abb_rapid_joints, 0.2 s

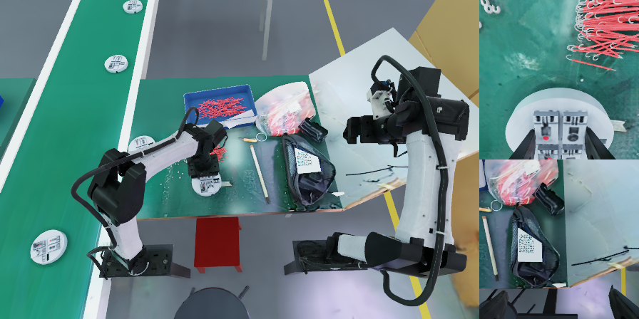R joints -13 78 99 -85 -6 -11, 274 -353 299, 45 1 -89, -1 -100 -1, 92. L joints -37 111 80 -60 1 -45, 280 100 43, -2 1 -100, 15 -99 -2, 43. Camera -82 -19 855, 46 0 -89, -3 -100 -1
T_ROB_R: MoveAbsJ [-13.2,78.3,99.0,-85.4,-6.0,-10.8], vmax, fine, tool0;
T_ROB_R: g_MoveTo 91.8;
T_ROB_L: MoveAbsJ [-36.8,111.2,79.9,-60.4,0.5,-45.0], vmax, fine, tool0;
T_ROB_L: g_MoveTo 43.4;

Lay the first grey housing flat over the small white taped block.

T_ROB_L: MoveAbsJ [-37.1,110.9,77.7,-58.1,0.8,-45.7], vmax, fine, tool0;
T_ROB_L: g_MoveTo 31.8;
